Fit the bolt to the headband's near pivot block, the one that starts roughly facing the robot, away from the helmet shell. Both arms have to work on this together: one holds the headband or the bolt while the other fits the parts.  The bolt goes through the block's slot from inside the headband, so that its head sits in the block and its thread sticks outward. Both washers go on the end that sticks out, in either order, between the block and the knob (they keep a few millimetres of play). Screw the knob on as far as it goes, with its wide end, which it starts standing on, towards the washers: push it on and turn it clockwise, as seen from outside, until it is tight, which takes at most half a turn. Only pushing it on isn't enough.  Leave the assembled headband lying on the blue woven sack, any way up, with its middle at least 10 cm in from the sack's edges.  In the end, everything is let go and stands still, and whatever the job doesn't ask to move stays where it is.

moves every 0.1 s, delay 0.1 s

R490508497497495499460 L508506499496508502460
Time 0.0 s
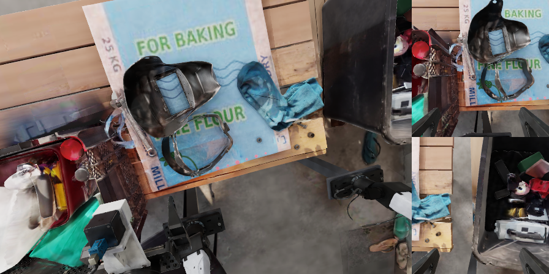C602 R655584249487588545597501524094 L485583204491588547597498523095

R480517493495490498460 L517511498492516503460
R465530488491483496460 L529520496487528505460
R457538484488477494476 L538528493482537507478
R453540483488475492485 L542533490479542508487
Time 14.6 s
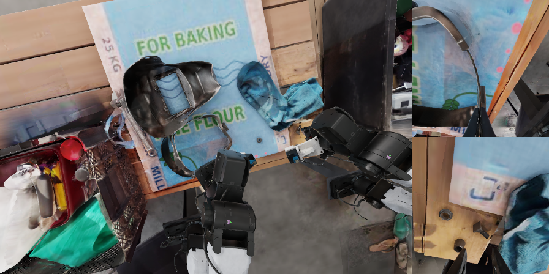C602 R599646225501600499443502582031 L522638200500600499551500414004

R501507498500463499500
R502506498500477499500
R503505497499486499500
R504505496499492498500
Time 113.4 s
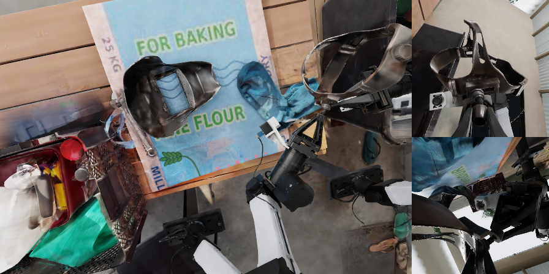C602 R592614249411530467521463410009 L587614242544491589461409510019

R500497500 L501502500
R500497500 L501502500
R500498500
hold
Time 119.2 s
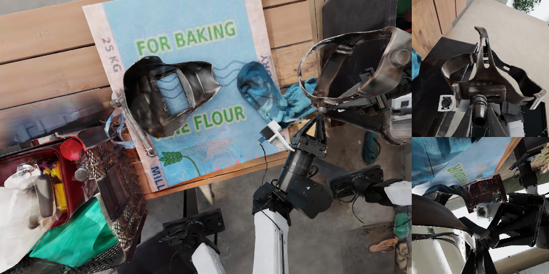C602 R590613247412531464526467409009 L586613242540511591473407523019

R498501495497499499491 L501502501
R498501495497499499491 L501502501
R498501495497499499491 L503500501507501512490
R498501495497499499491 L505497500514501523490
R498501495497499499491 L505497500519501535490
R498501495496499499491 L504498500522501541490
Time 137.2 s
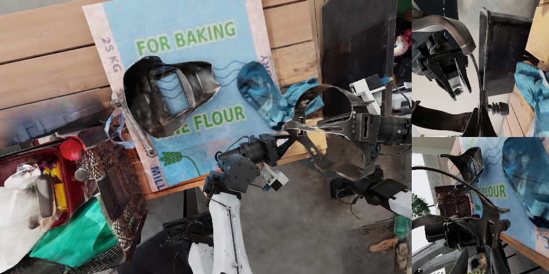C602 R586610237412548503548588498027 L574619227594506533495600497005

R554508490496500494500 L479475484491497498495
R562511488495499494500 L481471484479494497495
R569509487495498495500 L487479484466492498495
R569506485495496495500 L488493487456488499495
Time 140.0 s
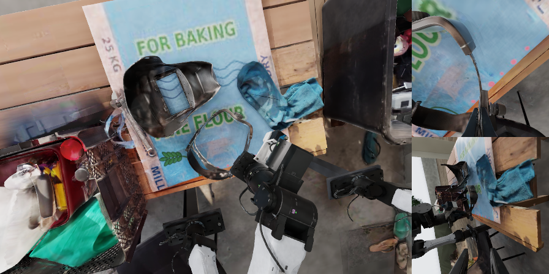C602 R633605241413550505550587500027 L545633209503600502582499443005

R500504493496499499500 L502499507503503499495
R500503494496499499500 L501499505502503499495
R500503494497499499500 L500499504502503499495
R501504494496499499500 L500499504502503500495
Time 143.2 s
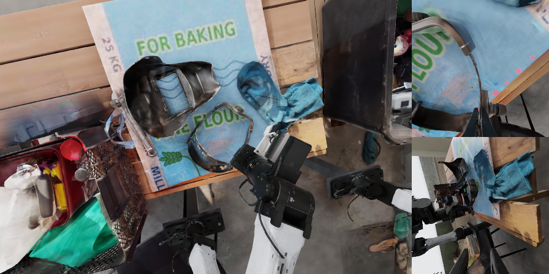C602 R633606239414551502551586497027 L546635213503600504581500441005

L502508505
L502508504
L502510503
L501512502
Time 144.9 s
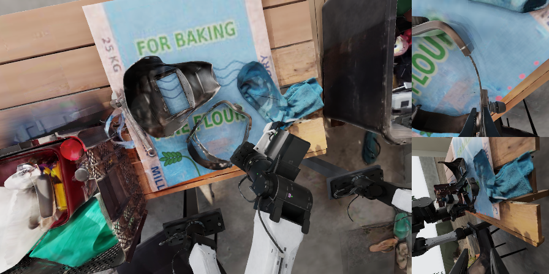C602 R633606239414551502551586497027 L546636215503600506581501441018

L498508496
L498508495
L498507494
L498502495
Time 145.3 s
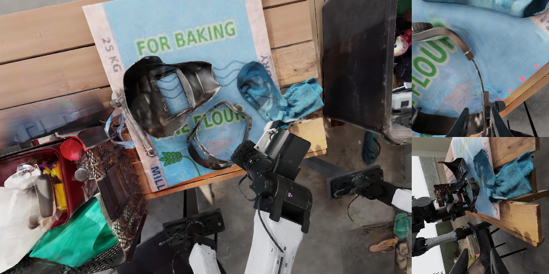C602 R633606239414551502551586497027 L546637216503600507581502441027

L499497495
L501485498
L503473501
L507466500
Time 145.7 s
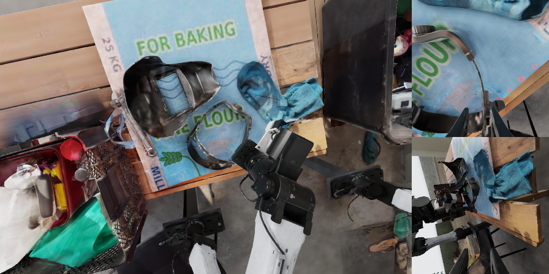C602 R633606239414551502551586497027 L547634217504600508581502442027

L509467493496500501500
L511465488495500502500
L514462485494500503500
L514464485494499503500
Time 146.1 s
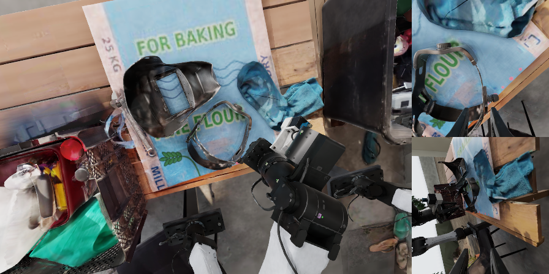C602 R633606239414551502551586497027 L551620220506599512581502441027

L510470485493498503500
L503484483492498504500
L499493484492498505500
L498500486493498504500
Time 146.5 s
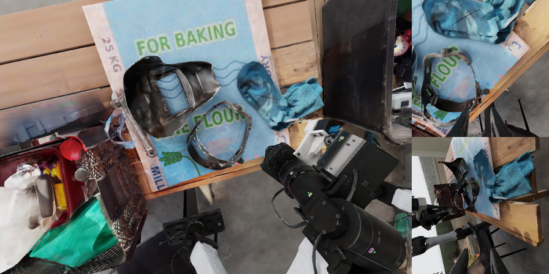C602 R633606239414551502551586497027 L555609220506599511580502441027

L498502489495499503500
L499503491496499503500
L499503493497499502500
L500503494497499502500
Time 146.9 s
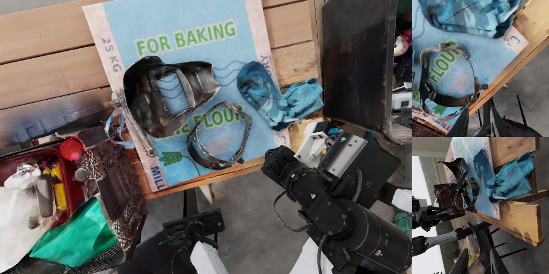C602 R633606239414551502551586497027 L555609218504600508581501441027

L500503495
L500503495
L500503495
L500502495
L500502495
L501502495
L501503495
L501503495
L500503495
L500503495
L500503495
L501503495
L500503495
L501503496
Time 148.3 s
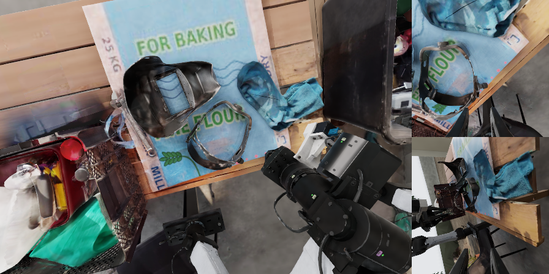C602 R633606239414551502551586497027 L555608218504600507581501441027

L500503496
L500503497
L500503497
L500503497
L500502497
L501503497
L501502497
L501502497
L500501497
L500501497
L500501497
L500501497
L500501497
L500501497
L500501498
L500501498
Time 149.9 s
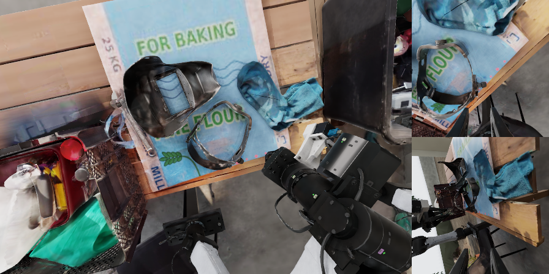C602 R633606239414551502551586497027 L555609217503600506581501441027

done
